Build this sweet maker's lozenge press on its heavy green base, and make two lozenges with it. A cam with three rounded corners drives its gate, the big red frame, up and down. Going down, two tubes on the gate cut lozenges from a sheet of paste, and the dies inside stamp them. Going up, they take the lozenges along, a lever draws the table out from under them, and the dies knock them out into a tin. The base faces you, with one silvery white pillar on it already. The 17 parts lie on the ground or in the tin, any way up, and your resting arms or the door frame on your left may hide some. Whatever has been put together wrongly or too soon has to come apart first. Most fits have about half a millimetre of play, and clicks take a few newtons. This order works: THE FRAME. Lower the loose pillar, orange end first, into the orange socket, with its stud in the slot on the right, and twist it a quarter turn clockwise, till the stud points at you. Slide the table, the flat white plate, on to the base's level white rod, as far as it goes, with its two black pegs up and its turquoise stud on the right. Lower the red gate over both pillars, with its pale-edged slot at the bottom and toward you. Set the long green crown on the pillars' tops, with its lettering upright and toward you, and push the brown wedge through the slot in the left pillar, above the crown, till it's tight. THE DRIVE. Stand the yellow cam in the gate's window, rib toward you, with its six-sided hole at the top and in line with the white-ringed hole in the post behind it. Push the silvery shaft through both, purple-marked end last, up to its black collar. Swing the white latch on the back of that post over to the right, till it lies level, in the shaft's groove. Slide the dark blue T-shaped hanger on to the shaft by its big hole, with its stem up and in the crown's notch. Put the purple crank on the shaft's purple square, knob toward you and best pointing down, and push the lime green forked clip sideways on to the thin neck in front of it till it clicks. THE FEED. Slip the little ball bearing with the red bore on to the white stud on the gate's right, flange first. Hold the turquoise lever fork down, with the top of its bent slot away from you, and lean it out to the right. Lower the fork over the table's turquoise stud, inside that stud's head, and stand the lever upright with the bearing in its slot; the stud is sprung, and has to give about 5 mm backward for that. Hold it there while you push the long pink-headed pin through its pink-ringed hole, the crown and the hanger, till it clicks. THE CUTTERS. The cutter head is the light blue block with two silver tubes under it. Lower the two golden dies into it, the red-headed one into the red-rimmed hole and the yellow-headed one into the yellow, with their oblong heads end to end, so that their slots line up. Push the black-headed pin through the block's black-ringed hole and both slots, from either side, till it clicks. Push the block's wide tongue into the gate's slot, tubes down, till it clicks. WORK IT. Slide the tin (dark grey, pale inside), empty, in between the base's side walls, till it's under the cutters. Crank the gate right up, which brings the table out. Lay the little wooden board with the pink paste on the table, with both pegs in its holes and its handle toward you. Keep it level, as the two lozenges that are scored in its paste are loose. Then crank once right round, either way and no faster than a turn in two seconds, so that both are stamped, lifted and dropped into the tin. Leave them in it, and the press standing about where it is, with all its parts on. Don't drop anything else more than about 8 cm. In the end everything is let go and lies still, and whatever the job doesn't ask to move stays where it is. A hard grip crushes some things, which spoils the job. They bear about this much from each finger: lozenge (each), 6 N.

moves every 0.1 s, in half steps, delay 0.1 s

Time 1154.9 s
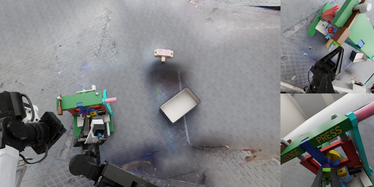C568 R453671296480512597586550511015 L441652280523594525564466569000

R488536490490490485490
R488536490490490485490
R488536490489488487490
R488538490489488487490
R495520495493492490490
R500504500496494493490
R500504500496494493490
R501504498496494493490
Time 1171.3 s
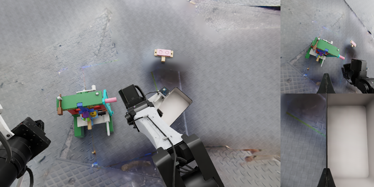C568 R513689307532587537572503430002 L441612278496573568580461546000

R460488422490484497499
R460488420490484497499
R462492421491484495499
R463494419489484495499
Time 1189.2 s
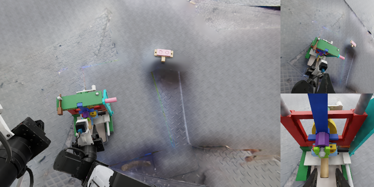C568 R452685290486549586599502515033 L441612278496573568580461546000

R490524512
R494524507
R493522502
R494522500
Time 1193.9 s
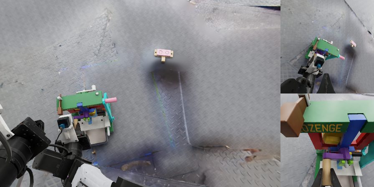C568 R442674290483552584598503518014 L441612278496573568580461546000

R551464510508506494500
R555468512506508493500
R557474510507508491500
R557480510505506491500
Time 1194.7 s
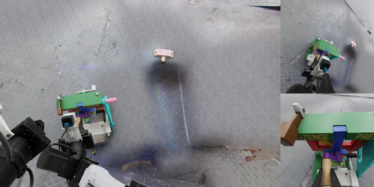C568 R445670290481550584598505519014 L441612278496573568580461546000

R539494509503508488500
R539494509503508488500
R537496509503506488500
R529500506503506490500
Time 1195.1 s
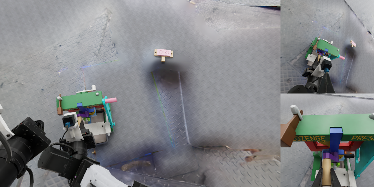C568 R447669291482550585598504518014 L441612278496573568580461546000

R515504504502504494500
R504506501
R496506501
R494506500
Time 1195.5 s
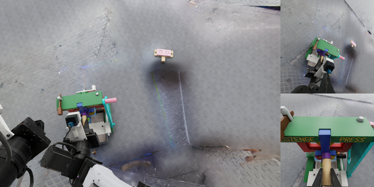C568 R451668291487549586599499516014 L441612278496573568580461546000

R494506500
R494504500
R494504500
R494504500
R494504500
R494504500
R494504500
R494504500499498502520
R494504500499498502520
R492502498499498502512
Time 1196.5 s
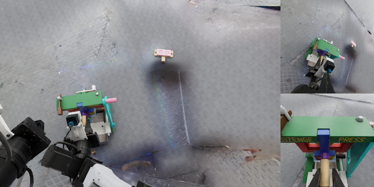C568 R452670292488550586599498515027 L441612278496573568580461546000

R482488491500496506500
R482484491500496506500
R485484496500496506500
R485484496500496506500
R487486496500496506500
R487486496500496506500
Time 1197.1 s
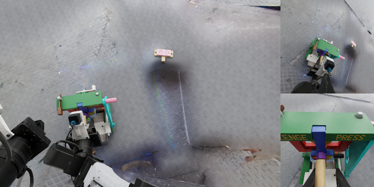C568 R453671293489550586599497514033 L441612278496573568580461546000

R488486499500498506500
R492486500
R494488500
R498492499
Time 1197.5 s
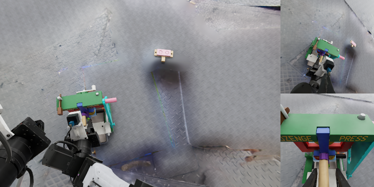C568 R451670292487550586599499515033 L441612278496573568580461546000

hold
hold
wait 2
R505500483501500498507
R507496467501500498507
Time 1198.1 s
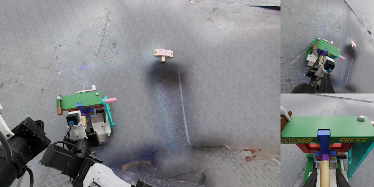C568 R451669292487550586599500515035 L441612278496573568580461546000

R512494451
R524498445
R544508456500506492500
R559518467499508489500
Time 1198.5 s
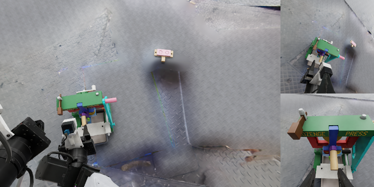C568 R448665284481549585598505519040 L441612278496573568580461546000

R584522499501516488500
R598522520503520488500
R596522529505522489500
R599522541507522491500
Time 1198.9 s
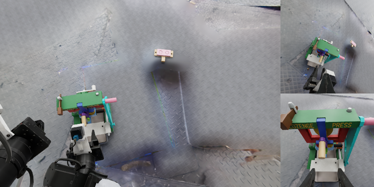C568 R459667282486551585599503514040 L441612278496573568580461546000

R596522544506518493500
R599522545506516493500
R572516533506510493500
R561518534504506495500
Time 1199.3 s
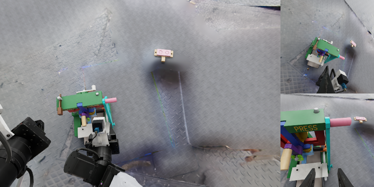C568 R471669288494549587600503505040 L441612278496573568580461546000

R562524538504502495500
R576532547502504492500
R566526540502502492500
R549522539
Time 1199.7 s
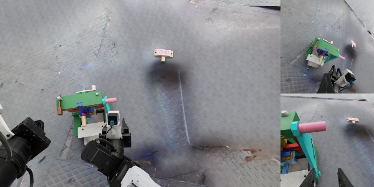C568 R483672296500548588600502499040 L441612278496573568580461546000

R544522542503498497500
R553526546
R557532549502500494500
R556542551498498491500
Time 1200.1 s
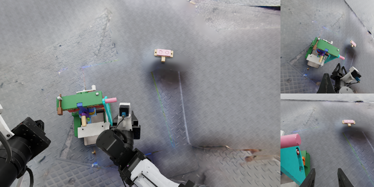C568 R489672302501546589600504497040 L441612278496573568580461546000

R557548556498498491500
R556546558498498491500
R538538540498496493500
R534536541500494494500
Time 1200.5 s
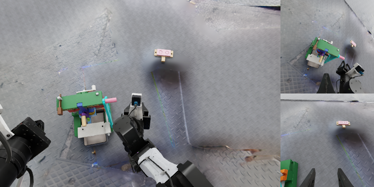C568 R499677312505546588600502494040 L441612278496573568580461546000

R535536552499494496500
R546542565499496496500
R535530552
R526524553503496497500
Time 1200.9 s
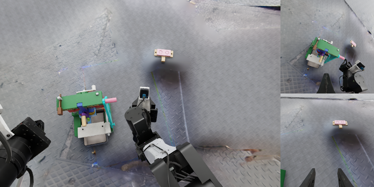C568 R507683321507548588600501492040 L441612278496573568580461546000

R527526558503494497500
R536536571501496496500
R535534552
R529534550
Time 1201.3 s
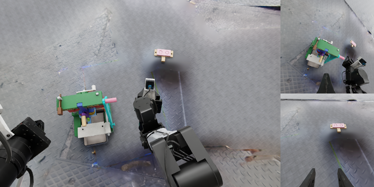C568 R511685329507546588600502491040 L441612278496573568580461546000

R528536556499496496500
R532544569
R531542551
R530542548497498495500
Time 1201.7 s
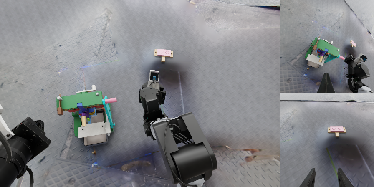C568 R515688340507546589600502491040 L441612278496573568580461546000

R526544555497498495500
R528550570
R535556573497500495500
R539562567493500494500
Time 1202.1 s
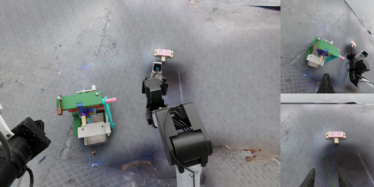C568 R518690351508543590599503490040 L441612278496573568580461546000

R533564559491498493500
R533566559490498493500
R532570557489498495500
R531570544489498495500
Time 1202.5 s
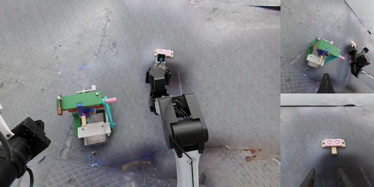C568 R523694364510541591599503488040 L441612278496573568580461546000

R528570533487498494500
R526568524487498494500
R523562523489498495500
R522560517489498495500
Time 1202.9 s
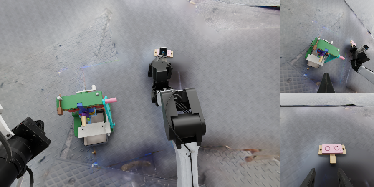C568 R525697373510541590599503488040 L441612278496573568580461546000

R520558504489498495500
R518558501489498495500
R516556501488498497500
R518556503488498497500
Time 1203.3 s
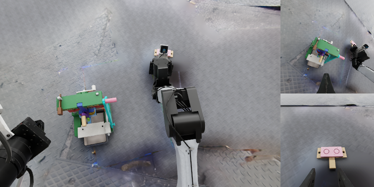C568 R527698376510542590599503488040 L441612278496573568580461546000

R520556504489498495500
R520556504489500495500
R520558502489500495500
R518558497489500495500
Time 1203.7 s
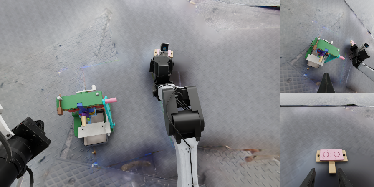C568 R527699379510542590599503488040 L441612278496573568580461546000

R517554490489498495500
R516552488489498495500
R516550488491498495500
R514550487490500497500
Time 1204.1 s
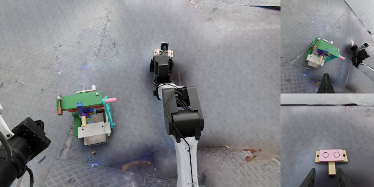C568 R528700380510542590599502488040 L441612278496573568580461546000

R514550487490500497500
R513542489492500498500
R508526494
R502508499
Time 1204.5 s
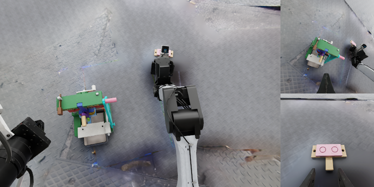C568 R529705378511546588599501488040 L441612278496573568580461546000

hold
hold
hold
R501508511500500500491
R505520520502498501491
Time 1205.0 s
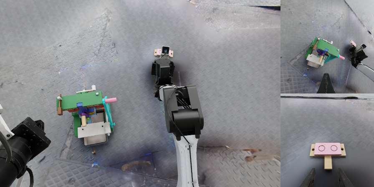C568 R530706378511546588599500488038 L441612278496573568580461546000

R507528527500498500495
R510534522
R512526516
R509518513
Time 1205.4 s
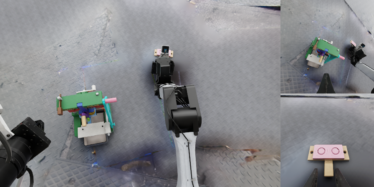C568 R530710382510545589599501489032 L441612278496573568580461546000

R505516510
R504518507
R505522505
R505522505
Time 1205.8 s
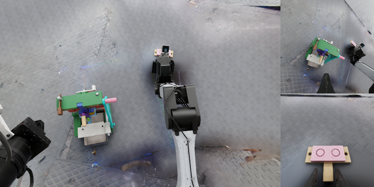C568 R531712384510545589599501489032 L441612278496573568580461546000

R504520507
R505514505
R506508502
R506506500
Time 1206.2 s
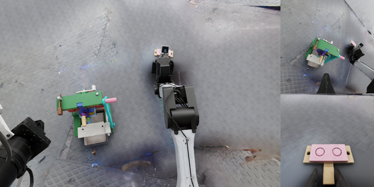C568 R530715385509545589599501489032 L441612278496573568580461546000

R506504500
R506504500
R504504499
R504504501
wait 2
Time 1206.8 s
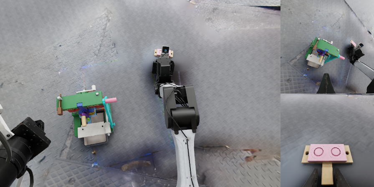C568 R531715385510546588599501489032 L441612278496573568580461546000

hold
hold
R500498500502500501469
R500498500502502501469
